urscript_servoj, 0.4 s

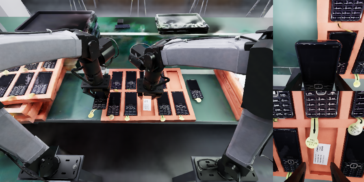R joints 45 109 83 -58 0 43, 266 -42 67, 7 8 -100, 2 -100 -7, 46. L joints -31 97 75 -68 1 -32, 259 158 90, -2 1 -100, 1 -100 -1, 55. Camera -64 0 537, 61 1 -79, 1 -100 0
servoj([0.7805, 1.8961, 1.4564, -1.0170, 0.0053, 0.7572]) # right
rq_move(128) # right
servoj([-0.5362, 1.6991, 1.3061, -1.1852, 0.0166, -0.5513]) # left
rq_move(104) # left

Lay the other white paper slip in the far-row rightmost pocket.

servoj([0.7879, 1.9518, 1.4410, -1.0108, 0.0069, 0.8486]) # right
rq_move(130) # right
rq_move(132) # left
